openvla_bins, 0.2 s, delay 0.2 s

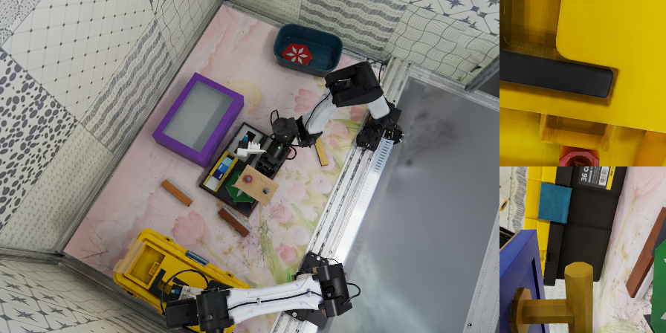R 20 50 1120, -54 83 -14, -11 10 99, 11. L -83 354 938, -4 30 95, 30 -91 29, 37. Camera 1189, 0 -31 -95

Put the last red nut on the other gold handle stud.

128 128 128 128 128 128 0 127 128 128 127 127 129 111
